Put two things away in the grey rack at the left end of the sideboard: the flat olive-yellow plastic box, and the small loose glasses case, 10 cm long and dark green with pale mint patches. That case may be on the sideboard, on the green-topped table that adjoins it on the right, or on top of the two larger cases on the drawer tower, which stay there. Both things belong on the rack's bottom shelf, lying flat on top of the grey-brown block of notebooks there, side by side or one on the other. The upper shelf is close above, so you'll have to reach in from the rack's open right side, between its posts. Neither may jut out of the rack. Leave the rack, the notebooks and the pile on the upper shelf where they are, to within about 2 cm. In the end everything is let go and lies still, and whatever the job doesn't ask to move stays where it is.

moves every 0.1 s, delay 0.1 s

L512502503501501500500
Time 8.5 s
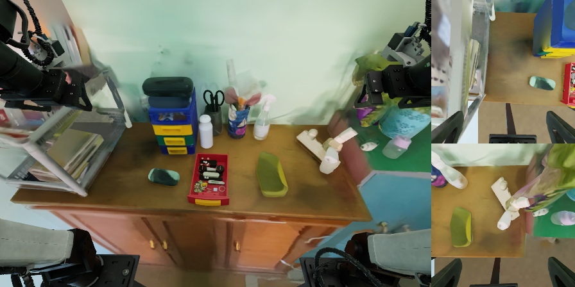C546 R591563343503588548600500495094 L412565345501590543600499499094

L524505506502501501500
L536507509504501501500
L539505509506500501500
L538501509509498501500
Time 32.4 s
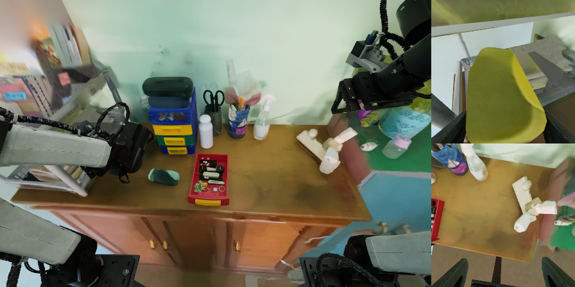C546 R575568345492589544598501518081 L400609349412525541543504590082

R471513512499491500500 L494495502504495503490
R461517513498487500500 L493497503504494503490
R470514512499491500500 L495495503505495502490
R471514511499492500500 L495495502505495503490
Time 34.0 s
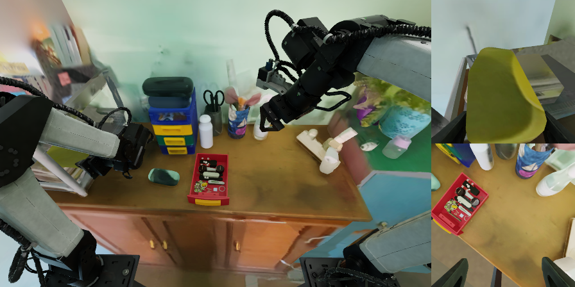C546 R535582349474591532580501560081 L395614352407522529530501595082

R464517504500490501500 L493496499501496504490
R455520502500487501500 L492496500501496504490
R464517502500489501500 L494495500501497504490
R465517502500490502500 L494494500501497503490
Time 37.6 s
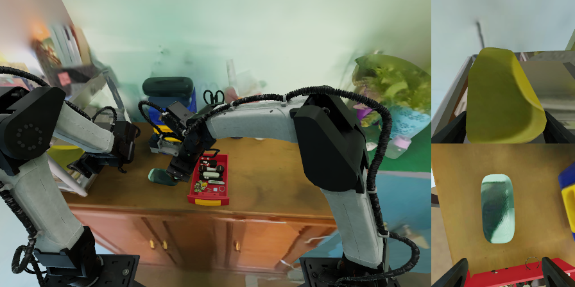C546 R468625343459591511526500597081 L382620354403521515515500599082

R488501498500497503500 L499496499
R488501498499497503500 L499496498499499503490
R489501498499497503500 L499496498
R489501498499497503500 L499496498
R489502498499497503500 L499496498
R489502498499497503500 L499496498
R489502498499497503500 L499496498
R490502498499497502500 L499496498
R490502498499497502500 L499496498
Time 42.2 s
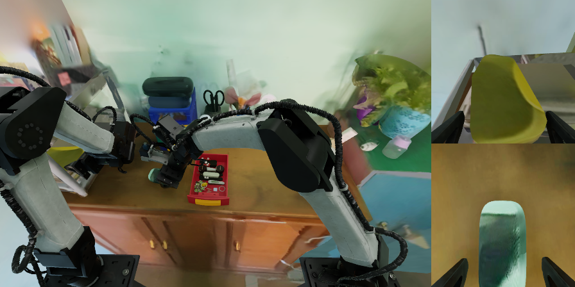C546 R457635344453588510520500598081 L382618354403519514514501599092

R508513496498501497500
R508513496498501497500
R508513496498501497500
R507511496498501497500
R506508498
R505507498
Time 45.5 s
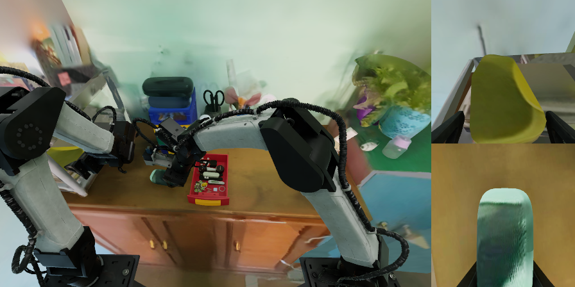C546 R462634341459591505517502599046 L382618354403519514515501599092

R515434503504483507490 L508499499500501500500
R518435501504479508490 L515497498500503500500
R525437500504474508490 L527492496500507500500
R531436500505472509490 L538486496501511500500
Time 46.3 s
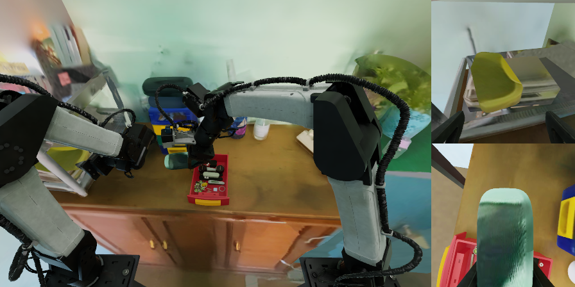C546 R479614345453588492481499598046 L399613352408520534534499594092

R538471486502476506490 L529496498495516499500
R536473485501478505490 L528497499495515499500
R540472487501479506490 L530495503496516498500
R542472485502478507490 L531496505496517498500
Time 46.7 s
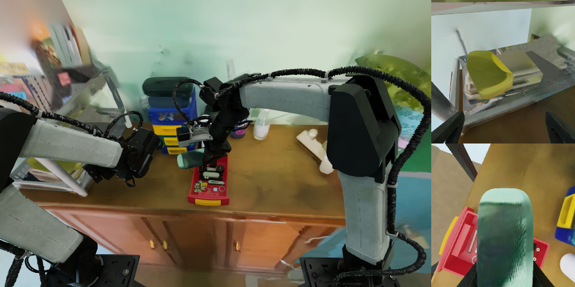C546 R489613345453587485464497593046 L406611350414523546547502588092

R540473483501479507490 L529497503496517499500
R539474483501480507490 L534496503496520498500
R536475482501480507490 L538495504496522498500
R532477480500482506490 L543494504496525497500
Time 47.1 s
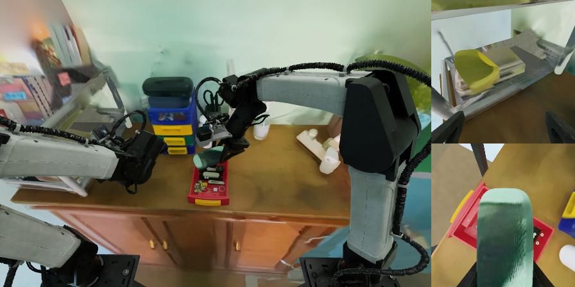C546 R501612345454586480450494586046 L415609349425526560564505577092

R527476480499485506490 L544494504496526498500
R517476481499489506490 L543494503496526498500
R510477481498492505490 L543495502496527498500
R506477483498495505490 L544494502497527498500
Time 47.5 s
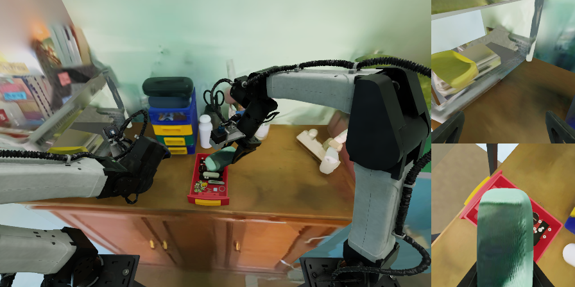C546 R507611344455586476441492581046 L427607348443531576581506558092

R504478484497497504490 L545494501498528498500
R504478485497498504490 L546494500498528498500
R504477485497498504490 L546493499499528498500
R504478485497498504490 L546492498500528498500
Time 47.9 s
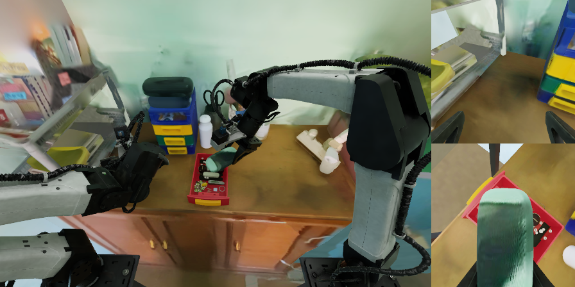C546 R507611344455586475440492580046 L438606346465534587594507535092

R504478485497498504490 L546492497500529498500
R504478486497498504490 L546492496501529498500
R504478486497498504490 L547490495502530498500
R504478486497498504490 L548489493503530498500
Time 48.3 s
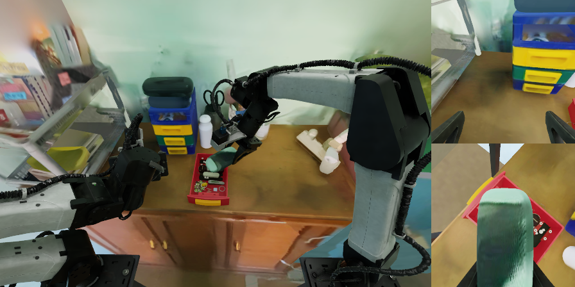C546 R507611343455586475440491580046 L448606343489536593599507509092

R504478486497499504490 L549488491503531498500
R504478486497499504490 L550487489504531497500
R504478486497499503490 L550486488504531497500
R504478486497499503490 L549486485505531497500
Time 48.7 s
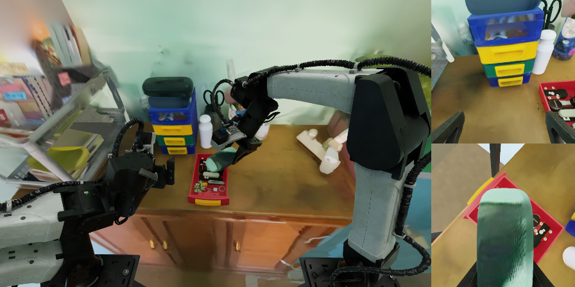C546 R507611343455586475440491579046 L458605340513536592598508483092

R504478486497499503490 L549484484505531496500
R504478486497499504490 L549483482506532496500
R504478486497499504490 L549482480506532496500
R504480488498499503490 L549481478507532496500
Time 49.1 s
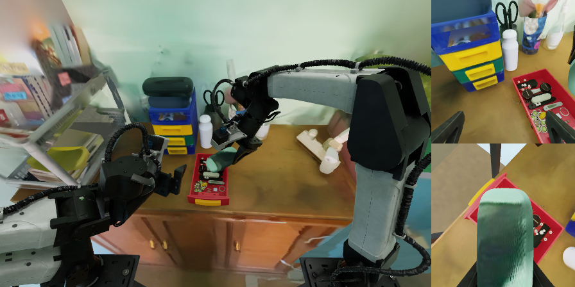C546 R507609343454585475440491579046 L468604335536536586590509458092

R504484489497499502490 L549480475507533495500
R504487490497499502490 L548479474508533494500
R504487490497499502490 L547478473508533494500
R504487491498499502490 L548479479508529494500
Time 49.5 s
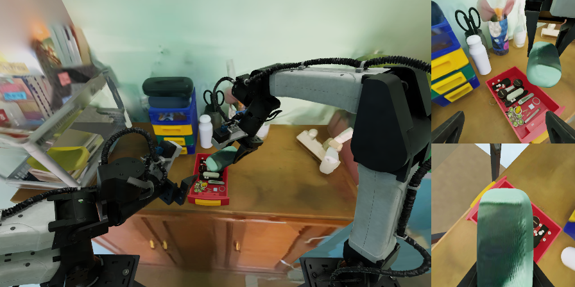C546 R507609342454585475440491579046 L478604329558535574576510436092

R504487491498499502490 L548481486507525494500
R504487491498499502490 L545483497507518493500
R504487491498499502490 L541481504507513492500
R504487491498499502490 L534470506508509489500
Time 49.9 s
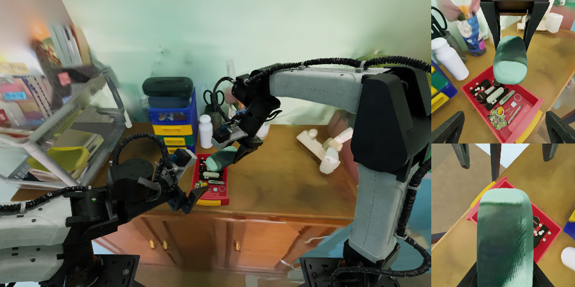C546 R507608342454585475440491579046 L486610326567541562564512424092

R503488492498499502490 L532461509509507486500
R502492494 L531461511509506486500
R501497496 L530468511508505488500
L526470509507505490500
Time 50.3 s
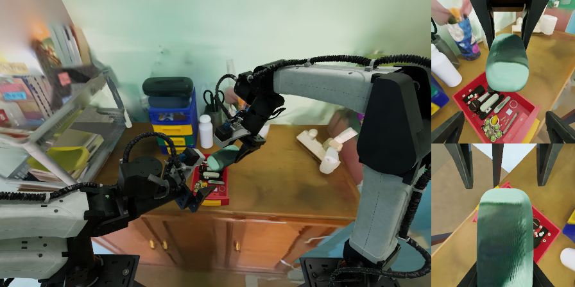C546 R508606340452584473439491579046 L491609328570538561562511422092

L524469509507505490500
L524469509508504489500
L524472510507504490500
L521473509507504491500
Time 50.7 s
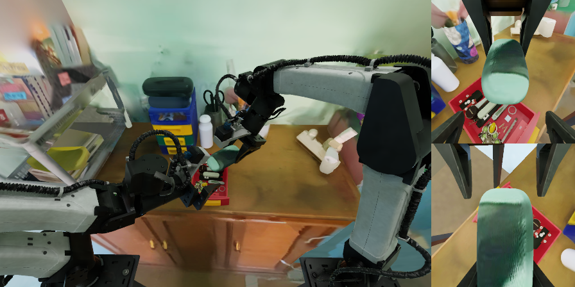C546 R508605340452584473439491579046 L493609329570537561562511422092

L521471509507504490500
L521471509507504490500
L519473508507503491500
L518472507506503491500
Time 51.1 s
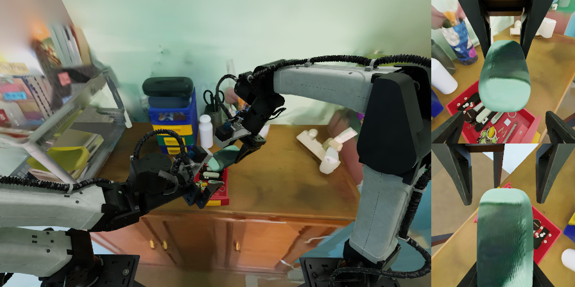C546 R508605340452584473439491579046 L495609330571537560561511422092

L516471507507503491500
L516472506506503491500
L516473506506503491500
L515474506506503491500
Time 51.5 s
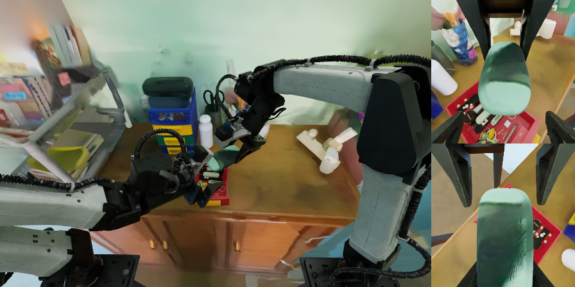C546 R508605340452584473439491579046 L495609330571536561561511422092

L515474506506503491500
L515474506506503491500
L515474506506503492500
L515475505506503492500
L513476505506503492500
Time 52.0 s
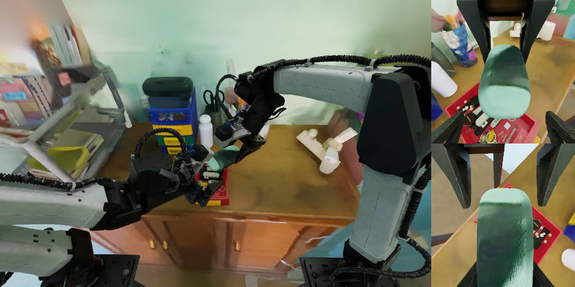C546 R508605340452584473439491579046 L496607331572535561561511422092

L512479504505503493500
L511481504505503494500
L511481503505502494500
L511481504505502494500
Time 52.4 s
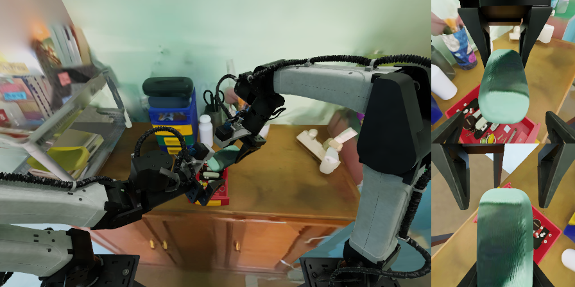C546 R508605340452584473439491579046 L496607331572534560561511421092

L510481504504502494500
L510481504504502494500
L510481504505502493500
L510481503504502494500
L510481503504502494500
L510482503504502494500
L510482503504502494500
L510482503504502494500
L510482503504502494500
L510482503504502494500
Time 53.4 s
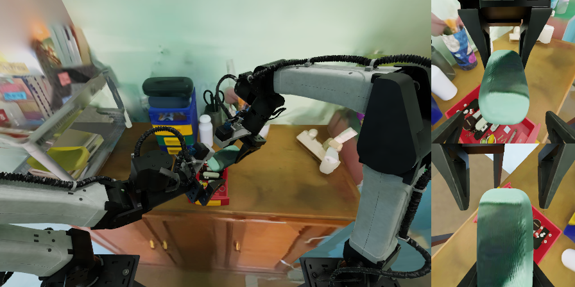C546 R508605340452584473439491579046 L497606331572533560561511421092

L509483503504502494500
L506487502503502496500
L503493501502501498500
L502496501
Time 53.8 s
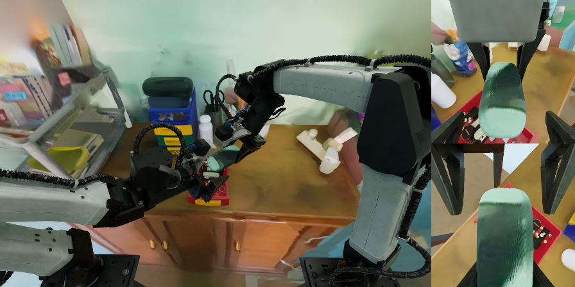C546 R508605340452584473439491579046 L499603331575529560560510421092

L501497501
L501497501
L501497501
L501497501
L501497501501500499460
L501497501501500499460
L501497501501500499460
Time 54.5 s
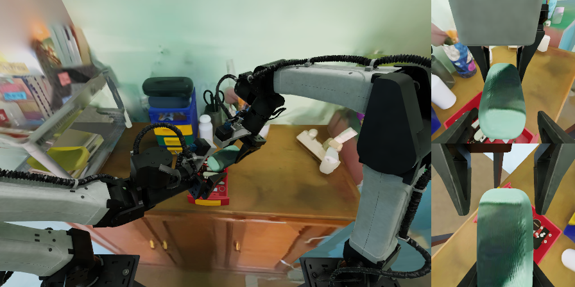C546 R508605340452584473439491579046 L499603331575529560560510421064

L501498500501500499460
R499500502 L502498499501501499460
R499500502 L501498499501501499460
R499500502 L501498499501501499460
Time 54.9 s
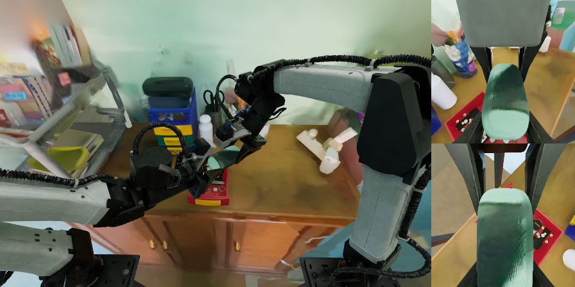C546 R508605340453584472439492579046 L499603332574528561560510421046

R499500502 L501498499
R499500502 L501498499
R499500501 L501498499
R499500502 L501498499
R499500501 L501498499
R499500501 L501498499
L501498499
R499500501 L501498499
R499500501 L501498499
L501498499
hold
L501499499
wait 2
R498500501
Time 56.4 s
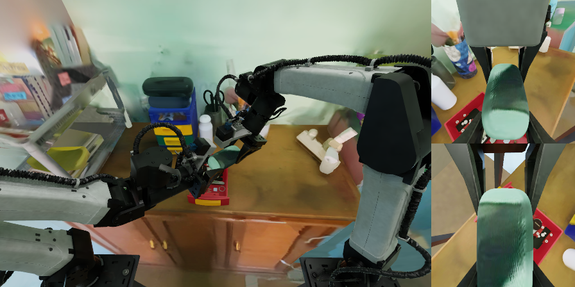C546 R508605340453584472439492579046 L499603332575528560560510421046

L501498499
L501498499
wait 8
R499500501500500500540
R499500501500500500540
R500500501500500500538
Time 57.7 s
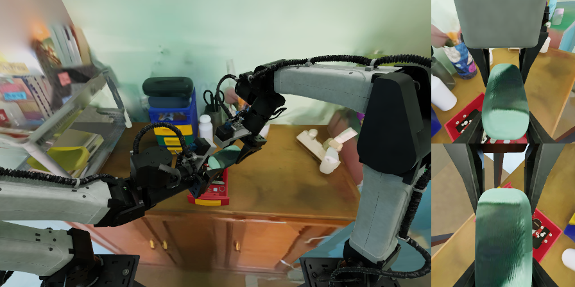C546 R508605340452583473439490579083 L500601332577525559559511420046

R501500500499500499507 L496506501498497502490
R502500499 L495508502497497503490
R502501498 L494509503497496503490
R502501498 L494509503497496503490
